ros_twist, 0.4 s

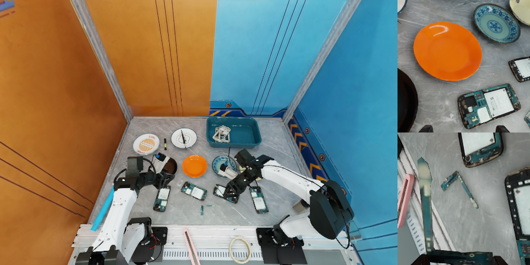R 159 -73 106, -27 59 -76, 62 -50 -61, 46. L 230 203 151, 46 -66 -59, -64 -71 29, 49. Camera -125 64 874, 65 0 -76, 1 -100 0

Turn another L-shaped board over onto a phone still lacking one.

right_twist: {linear: {x: 0.035, y: 0.023, z: 0.041}, angular: {x: 0.47, y: 0.39, z: -0.38}}
right_gripper: {position: 0.040}
left_twist: {linear: {x: -0.015, y: -0.085, z: 0.011}, angular: {x: -0.33, y: -0.32, z: -0.47}}
left_gripper: {position: 0.049}
